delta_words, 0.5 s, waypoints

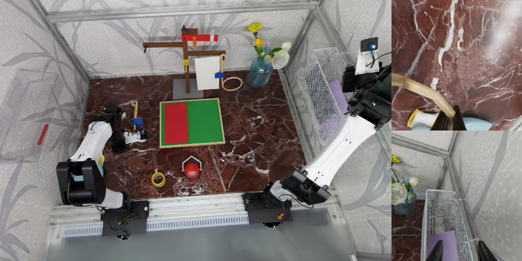R 490 509 478, 25 33 91, 92 -37 -12, 40. L -325 892 366, -2 100 0, 33 1 -94, 8. Camera 987, -1 89 45, 100 1 0

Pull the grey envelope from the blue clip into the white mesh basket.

R left 1 up 2 near 3 tipaway 0 L left 2 down 1 near 1 tipaway 0 close 8
